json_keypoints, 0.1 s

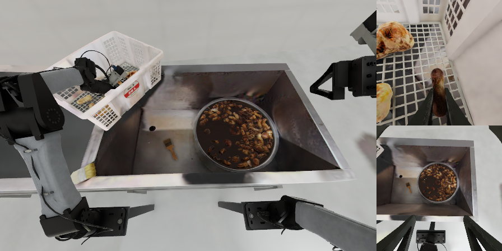R 271 -347 330, 50 -2 -87, 1 -100 3, 90. L 543 289 12, 36 -58 -73, -72 -67 17, 21. Camera 59 -2 564, 47 -3 -88, -3 -100 1
{"right": {"points": [210.7, -344.7, 434.1, 270.3, -292.2, 328.7, 271.2, -402.1, 331.7]}, "left": {"points": [499.7, 358.4, 100.1, 528.3, 275.4, 15.8, 557.7, 302.7, 8.7]}}

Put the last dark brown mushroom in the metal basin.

{"right": {"points": [210.6, -344.7, 434.1, 270.4, -292.2, 328.8, 271.3, -401.9, 331.9]}, "left": {"points": [494.9, 369.5, 155.8, 526.6, 287.5, 71.9, 555.3, 313.5, 66.4]}}
